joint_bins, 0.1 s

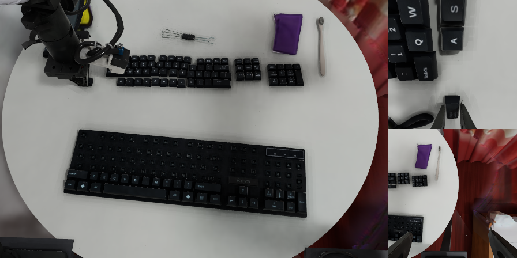R joints -13 79 98 -84 -7 -10, 280 -354 295, 45 2 -89, -1 -100 -3, 92. L joints -10 119 85 -58 0 80, 375 243 19, -2 1 -100, -100 0 2, 17. Camera 26 -13 535, 42 3 -91, 3 -100 -2

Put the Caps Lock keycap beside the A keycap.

128 128 128 128 128 128 255 128 121 128 128 129 128 37
